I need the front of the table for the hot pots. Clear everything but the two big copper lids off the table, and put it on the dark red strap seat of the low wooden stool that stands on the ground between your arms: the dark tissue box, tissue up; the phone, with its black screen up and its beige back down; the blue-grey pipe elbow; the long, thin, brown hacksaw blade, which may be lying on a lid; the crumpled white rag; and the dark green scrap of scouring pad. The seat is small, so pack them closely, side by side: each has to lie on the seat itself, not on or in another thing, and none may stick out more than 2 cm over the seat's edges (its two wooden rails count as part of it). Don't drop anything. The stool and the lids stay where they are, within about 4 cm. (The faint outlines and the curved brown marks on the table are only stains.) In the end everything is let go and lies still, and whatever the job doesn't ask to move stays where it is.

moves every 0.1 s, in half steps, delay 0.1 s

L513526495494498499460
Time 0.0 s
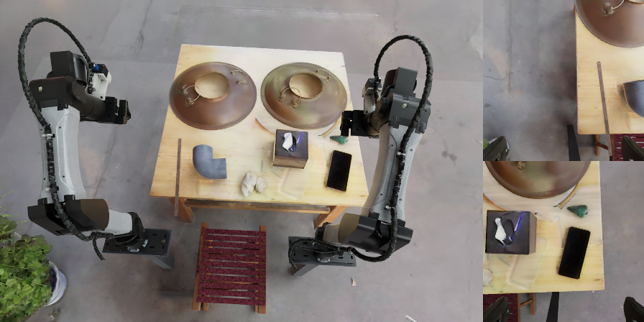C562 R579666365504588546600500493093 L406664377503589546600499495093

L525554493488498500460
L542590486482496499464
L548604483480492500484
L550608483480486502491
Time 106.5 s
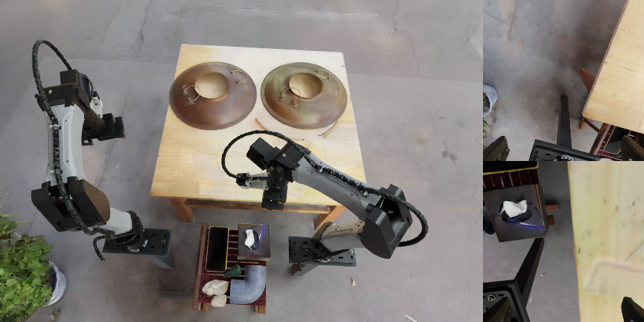C562 R522710337495600503515498599090 L396685369495598519596500527092

R538482576492480491500
R526486540493482493500
R514488512493486497500
R509490492494490499500
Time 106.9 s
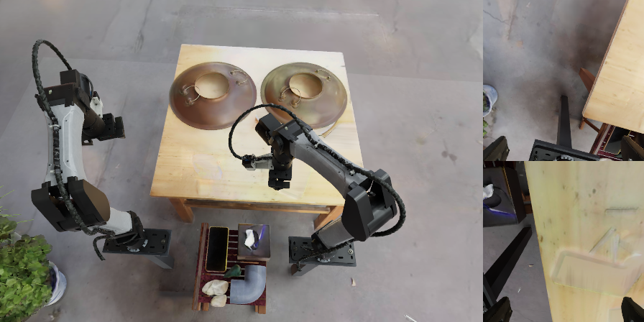C562 R527709350499600502510498599090 L396685369495598519596500527092

R506488489492494501500
R504488489492496501500
R502488487494496501500
R500490490494498503500
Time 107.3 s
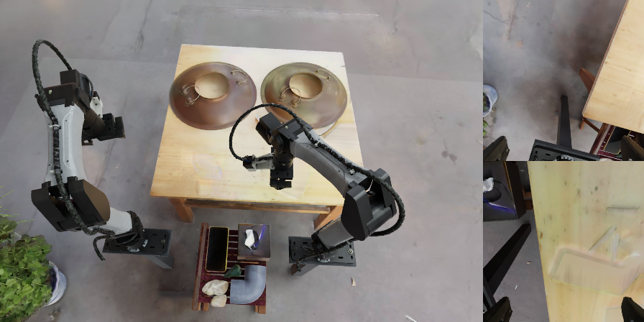C562 R528709350500600502507498600090 L396685369495598519596500527092

R501496492
R499496494
R498496498
hold
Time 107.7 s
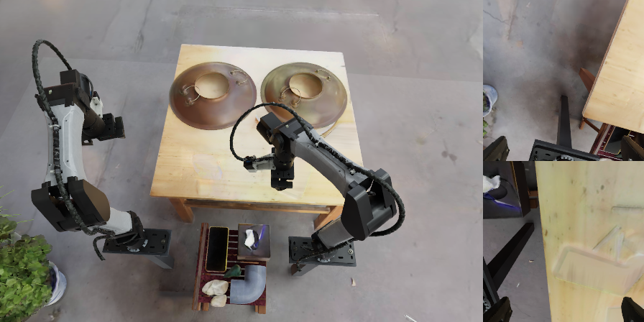C562 R528708349500600499506501600090 L396685369495598519596500527092

hold
hold
hold
hold
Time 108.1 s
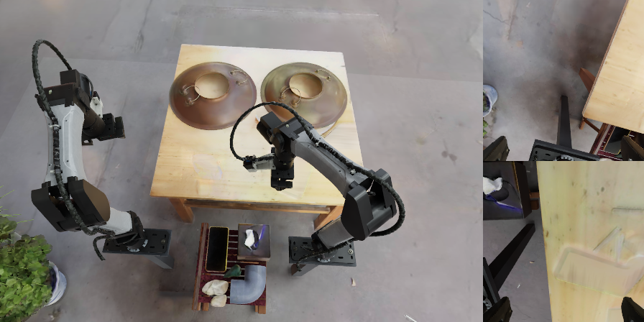C562 R528708349499600499506501600090 L396685369495598519596500527092

hold
hold
hold
hold
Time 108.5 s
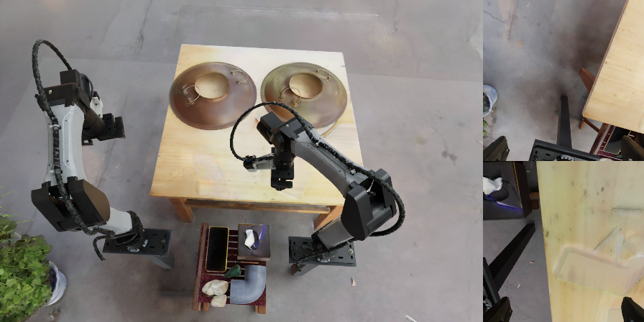C562 R528708349499600499506501600090 L396685369495598519596500527092

hold
hold
hold
hold
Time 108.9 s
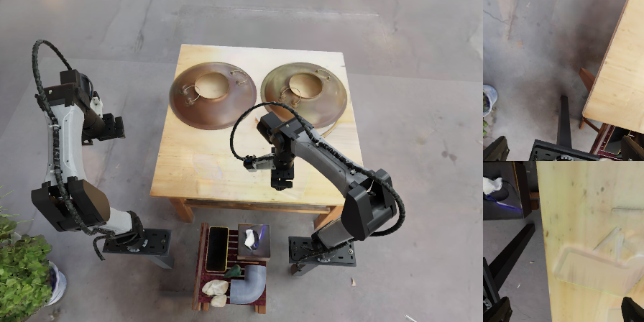C562 R528708349499600499506501600090 L396685369495598519596500527092

hold
hold
hold
hold
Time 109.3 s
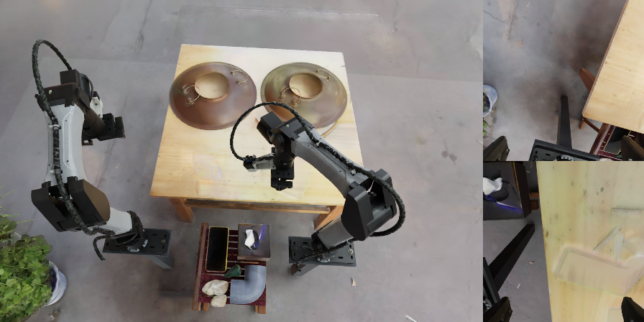C562 R528708349499600499506501600090 L396685369495598519596500527092

done
